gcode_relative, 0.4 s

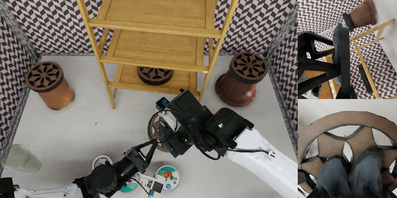R 241 -77 207, 30 27 -92, 67 -74 0, 73. L 219 -13 195, 69 -72 -1, 29 30 -91, 9. Camera 2 -8 830, 51 1 -86, 1 -100 -1

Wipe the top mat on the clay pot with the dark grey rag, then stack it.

T1 G91 G1 X34.5 Y31.2 Z19.9 A-0.1 B0.0 C-0.1 S32.1
T2 G91 G1 X-4.6 Y-3.8 Z-2.2 A0.0 B0.1 C0.1 S0.0
